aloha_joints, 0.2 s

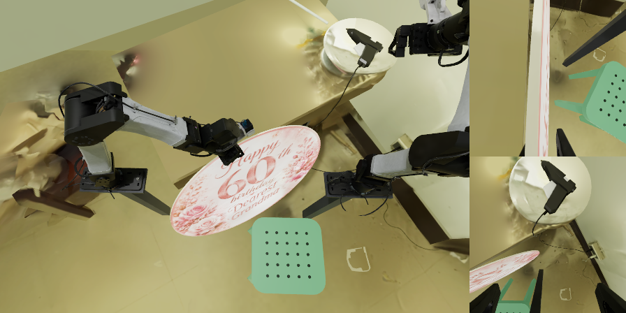R joints -12 76 98 -84 -5 -12, 275 -442 314, 48 0 -88, 3 -100 2, 95. L joints -76 108 52 0 0 -20, 106 -13 8, 15 -55 -82, -84 -51 19, 20. Camera -224 -14 839, 35 2 -94, 2 -100 -1
[-1.322, 1.879, 0.910, 0.000, -0.006, -0.357, 0.21, -0.206, 1.332, 1.712, -1.460, -0.092, -0.213, 1.00]

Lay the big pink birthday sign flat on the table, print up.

[-1.323, 1.877, 0.925, 0.002, 0.002, -0.355, 0.21, -0.206, 1.332, 1.712, -1.460, -0.092, -0.213, 1.00]
